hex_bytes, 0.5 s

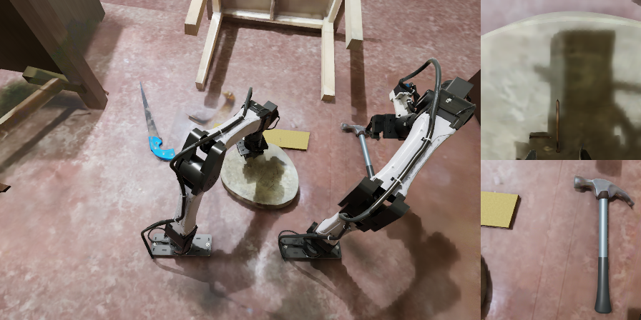R 438 605 437, 0 87 49, 100 1 0, 92. L 55 827 467, -2 100 -2, 94 3 33, 25. Camera 915, 2 88 48, 100 -2 0

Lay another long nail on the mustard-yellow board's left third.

80080080080080080000082C7E98B78008067FEB7C
